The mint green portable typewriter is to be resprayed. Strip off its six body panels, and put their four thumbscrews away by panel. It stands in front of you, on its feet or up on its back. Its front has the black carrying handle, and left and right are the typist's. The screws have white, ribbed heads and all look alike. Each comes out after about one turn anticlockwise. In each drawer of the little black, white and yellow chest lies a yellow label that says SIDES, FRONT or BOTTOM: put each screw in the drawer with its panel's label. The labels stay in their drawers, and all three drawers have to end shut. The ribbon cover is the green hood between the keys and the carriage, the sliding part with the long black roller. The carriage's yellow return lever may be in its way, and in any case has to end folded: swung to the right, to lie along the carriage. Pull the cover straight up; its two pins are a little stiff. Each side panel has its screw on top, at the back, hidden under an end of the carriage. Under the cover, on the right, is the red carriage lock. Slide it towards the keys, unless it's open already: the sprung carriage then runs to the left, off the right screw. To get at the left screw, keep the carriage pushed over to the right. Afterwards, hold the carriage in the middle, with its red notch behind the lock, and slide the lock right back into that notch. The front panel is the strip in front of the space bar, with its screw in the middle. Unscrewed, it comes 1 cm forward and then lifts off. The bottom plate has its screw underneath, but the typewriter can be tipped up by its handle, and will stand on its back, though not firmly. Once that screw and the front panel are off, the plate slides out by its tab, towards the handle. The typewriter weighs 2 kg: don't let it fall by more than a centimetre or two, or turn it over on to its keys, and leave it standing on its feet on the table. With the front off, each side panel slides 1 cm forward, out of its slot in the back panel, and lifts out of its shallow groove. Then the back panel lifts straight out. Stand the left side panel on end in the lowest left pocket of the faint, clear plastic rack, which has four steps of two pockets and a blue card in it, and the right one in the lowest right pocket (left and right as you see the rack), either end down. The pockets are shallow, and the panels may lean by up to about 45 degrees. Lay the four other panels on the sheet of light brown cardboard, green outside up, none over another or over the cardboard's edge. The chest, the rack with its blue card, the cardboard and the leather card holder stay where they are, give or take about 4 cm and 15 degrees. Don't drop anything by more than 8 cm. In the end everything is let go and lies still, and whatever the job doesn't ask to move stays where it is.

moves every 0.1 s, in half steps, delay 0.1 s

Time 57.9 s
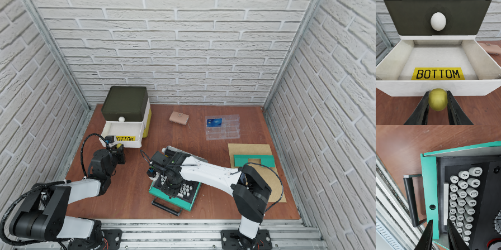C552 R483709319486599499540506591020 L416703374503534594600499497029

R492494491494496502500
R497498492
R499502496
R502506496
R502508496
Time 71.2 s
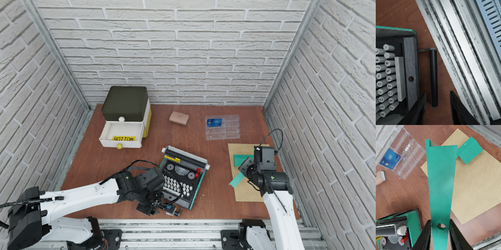C552 R567688336505582557569538439025 L473710302537593493459510409039

R572560562539552546490 L512494521509494496500
R551566557540542543490 L511496516507496495500
R549564556540542540490 L508496512505498497500
R549562554539540539490 L505498507
R548562552538540537490
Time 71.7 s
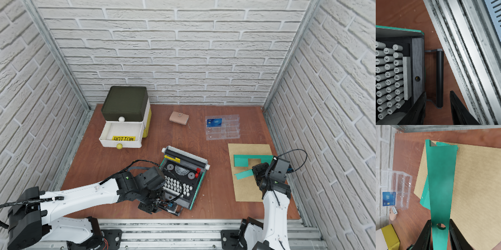C552 R581705341507576565528561426025 L474710305539592498462514409039

R536546545527528528490
R523530537518518519490
R518512534512508511490
R514518524506506508490
R510528515498504508490
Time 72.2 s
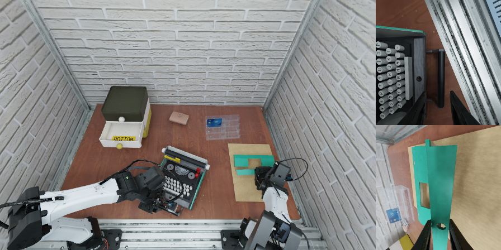C552 R586717346505574568505567426025 L475709305540592498462515409039

R510528510498504508490
R510520510499502506490
R510516510501502504490
R507512510499500503490
R508508512
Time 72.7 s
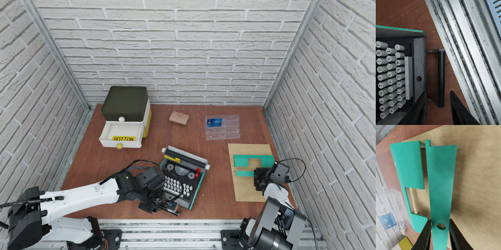C552 R586723345502578563500563422025 L475709305540592498462515408039

R508502512
R509498513
R509494513
R509496513
R508496512
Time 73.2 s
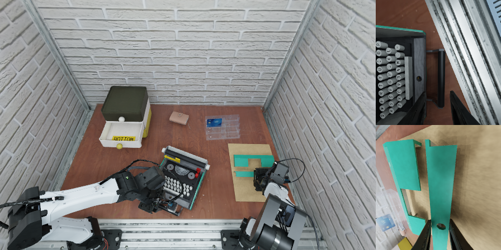C552 R586724346501578562499562422025 L474709305540592498462515408039

R510496510
R508496509
R507494507
R503496505
hold
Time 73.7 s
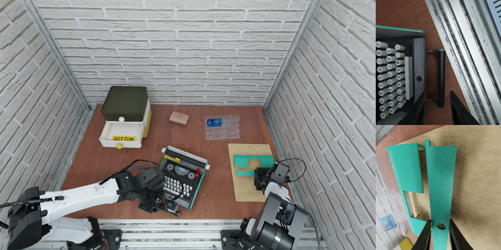C552 R587723347501577564499564423025 L474709305540592498462515408039

hold
hold
hold
R499502498498500501514 L506530498494500512500
R499502498498500501512 L514562495487500524500
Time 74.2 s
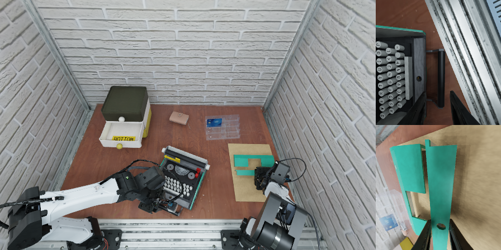C552 R587723347501576564499564424026 L474710305539592498462514408039

R499482488508500494509 L515566494488500525500
R500464476516500489500 L519544499493500517500
R496448466524498481500 L523514501499500506500
R487450460524494478500 L526504506501498502500
R463456457517482464524 L521506502501498502500
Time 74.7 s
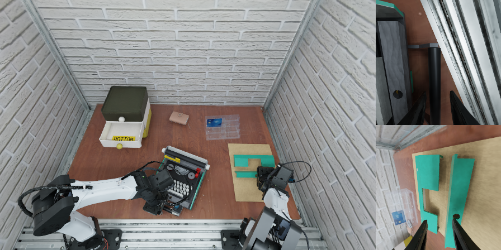C552 R589714346508567574505573432037 L474722304524596489461499408039

R445460455509472450524 L518508502501498504500
R427456454504462429513 L517500503
R423456451501458414500 L517494503
R426464446497460405500 L514492503
R438470446494466400500 L511492502
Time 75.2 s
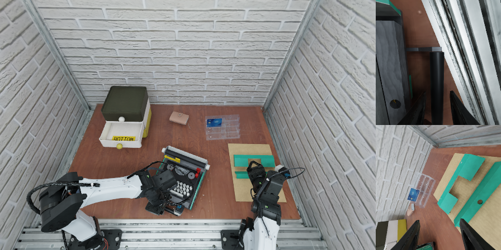C552 R574695341511544589551575457060 L476724304522597487461497408039

R457482449491476406500 L511492502
R478474457496484410500 L511492502
R494462463502492416500 L509494503
R494454467508492417500 L504496502
R494448470512492419500
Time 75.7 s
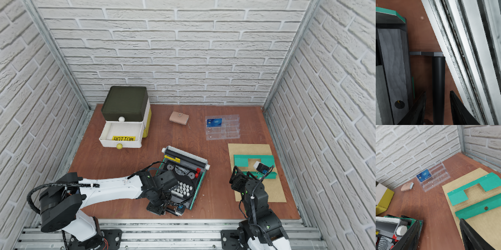C552 R556687334503536593591538482060 L477723304523597489461498408039

R498444472516494421500
R517462483511506442500
R533482492507516461500
R542498498503522476500
R530502498500516486500
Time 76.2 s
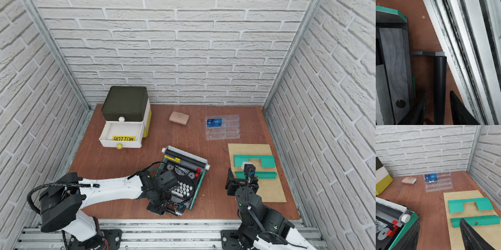C552 R551679330504528596600506495060 L477723304522597490462499408039

R522504497500510490500
R516504499500508493500
R510504498499506496500
R506502498
R504502499
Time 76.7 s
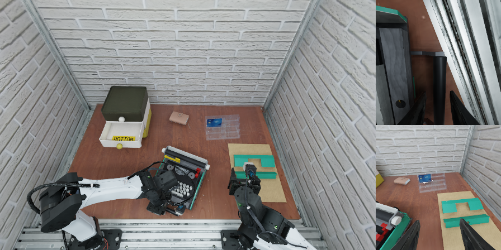C552 R554679330510527596599500489060 L477723304522597490462499408039

hold
hold
hold
hold
hold
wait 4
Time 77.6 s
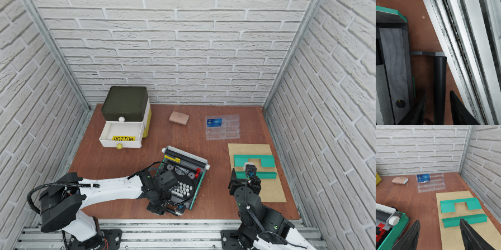C552 R555679330511527596599500488060 L477723304522597490462499408039

hold
hold
hold
L500500500499500498462
L500500500499500498462
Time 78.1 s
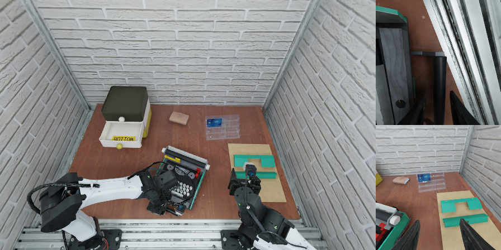C552 R554679330511527596599500489060 L477723304522597489462499408028

L501500502502500499484
L499500503502500499486
L499500503502500499486
L499500503502500499486
L504490502
L506478501505500497490
L524476500505492497490
L542476498505484497490
L559474498505476497490
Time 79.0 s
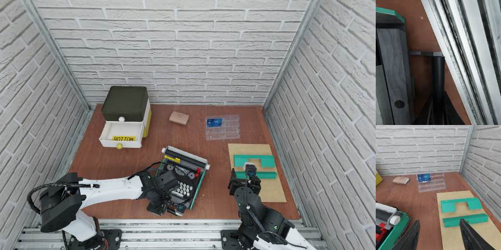C552 R554679330511527596599500489060 L478722304522597490462499408016

L570480503505472497490
L574482512505470494490
L572478520509472492490
L570476524509474489490
L557476526511480488490
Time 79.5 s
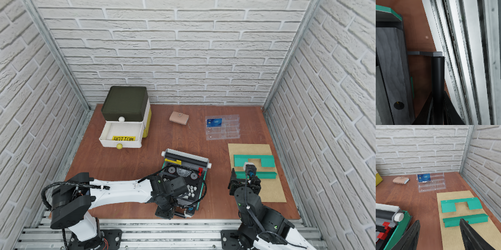C552 R554679330511527596599500489060 L485723300519598490473495404016

L551476525510480486490
L550476526510482486490
L554476526508480487490
L555476527508480487490
L554476526508480487490
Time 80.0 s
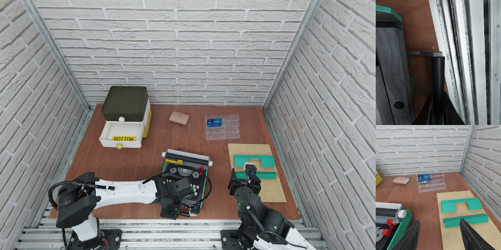C552 R554679330510527596599500489060 L489723300519598492479496402016

L553476527508480487490
L545476527509484489490
L540476526509486489490
L533476526509488489490
L530476526509490489490
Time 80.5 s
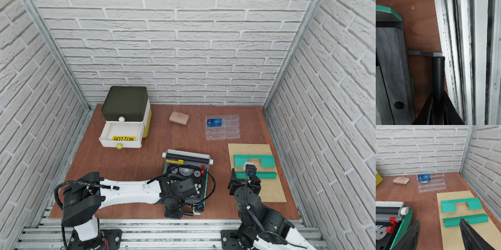C552 R554679330510527596599501489060 L492723300519598493484496401016

L530476526509490489490
L531476524509490489490
L529478521509492489490
L524484520508494490490
L517488517506496491490
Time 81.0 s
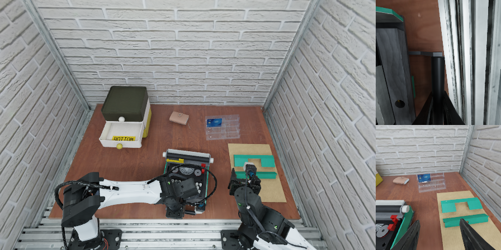C552 R554679330510527596599501489060 L494721301521598495486498401016

L516492516506498491490
L516492516506498491490
L513492515506498491490
L512492514505500494490
L508494512504502495490
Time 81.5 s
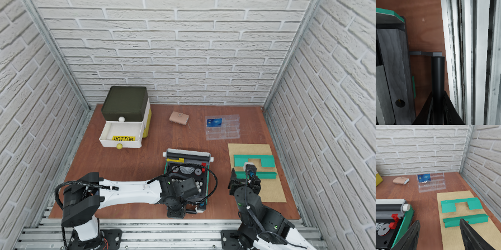C552 R554679330510527596599501489060 L495721302522597496488499401016

L504494509504502495490
L506494508
L503496505
L501496502
L502496499
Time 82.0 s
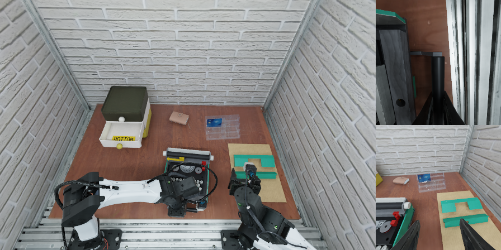C552 R554679330510527596599501489060 L496720303524597498489500401016

L501496497
L501496497
L501496497
L501496497
L499496496
L499498496
L499498496
L499500496
L498502494
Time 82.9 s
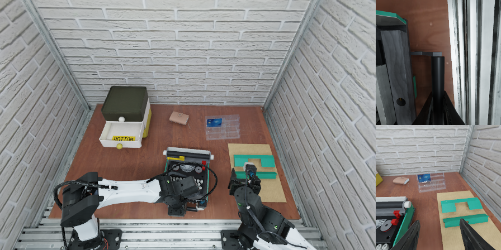C552 R554679330510527596599501489060 L496720304525597499489501401016

L498502494
L502470506507500500490
L504438517514498500490
L505398535525498497490
L508372550532498497490
L509366566538498498490
L509370576539498497490
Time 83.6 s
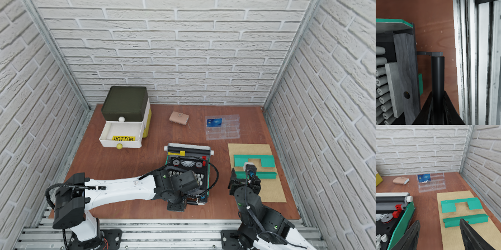C552 R554679330510527596599501489060 L497706309527596509489512401016

L510384585538498498490
L508396589534498501490
L508412596533498502490
L511426597529498504490
L510456578518496505490
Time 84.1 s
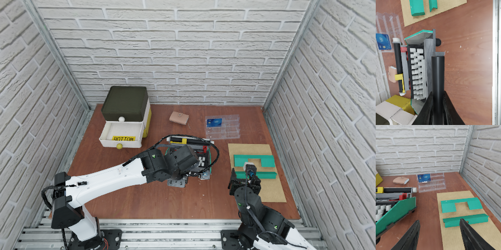C552 R554679330510527596599501489060 L499679330532587538490543410016

L509472566512494506490
L508480560509494506490
L507494534503494505490
L507496539506496505490
L506494547508494504490
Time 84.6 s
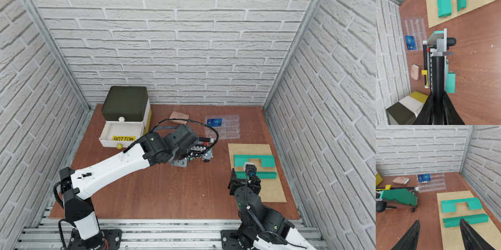C552 R554679330510527596599501489060 L501669346534580549491555417016

L511488565512494504490
L515488577517494503490
L514490580519494504490
L513496569517494503490
L513500564515494504490
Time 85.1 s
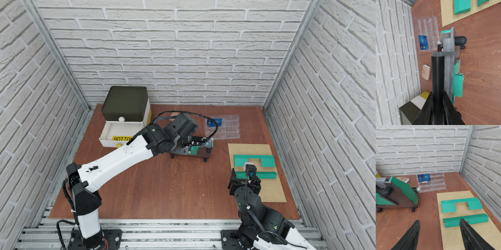C552 R554679330510527596599501489060 L502666360535574558492564423016

L511502558514494503490
L510504554512494504490
L510504546512496504490
L510506539509494503490
L508506533508494504490
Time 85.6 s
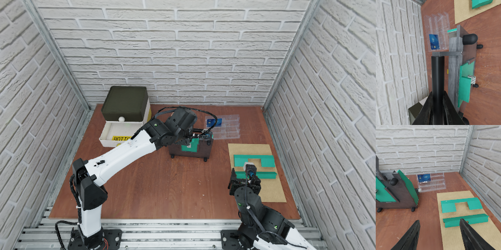C552 R554679330510527596599501489060 L503665371535568564492570429016

L508506526505494504490
L508508526505494504490
L507508524507496503490
L507508524507496503490
L507508524507496503490
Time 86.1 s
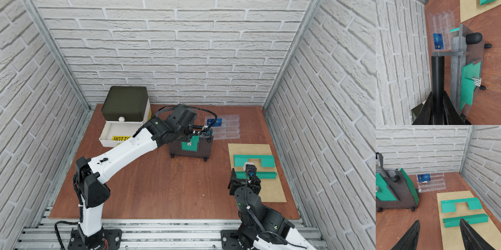C552 R554679330511527596599501489060 L504665375535566566493572431016

L506508520505496504490
L507508514502494503490
L507508510502494503490
L506508508502494503490
L506508508502494503490
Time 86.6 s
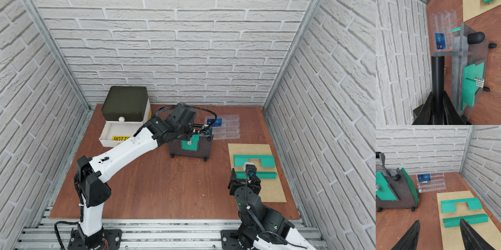C552 R554679330511527596599501489060 L504665377536565567492574433016

L506508508502494503490
L506508508502494503490
L503508505
L499510503
L497512502
L497510502
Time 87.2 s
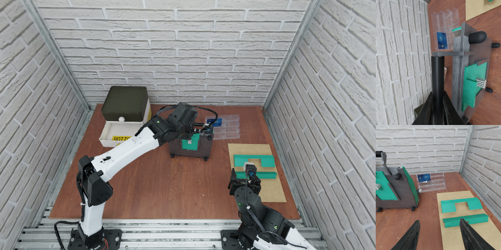C552 R554679330511527596599501489060 L504664378534564569493574434016

L497510502
L498510501
L500510500
L502510499
L501510497
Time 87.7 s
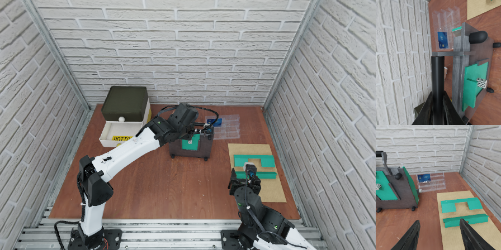C552 R554679330511527596599501489060 L505664378533564570494575434016

L501510497
L501510497
L501510497497502502526
L501510497497502502526
L504512495496502501521
L503520491490504500500
L505522489490504500500
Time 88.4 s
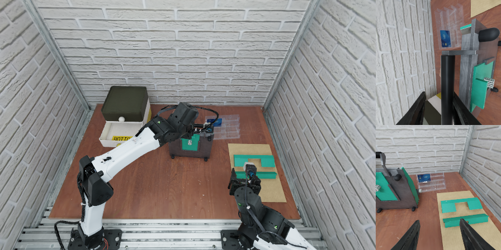C552 R554679330511527596599501489060 L504663379532562572494577436041

L505520489490504500500
L501516484492504498500
L500510478493504500500
L496506476494502499500
L492502471
L487496467
L485484461498502497500
L483476458
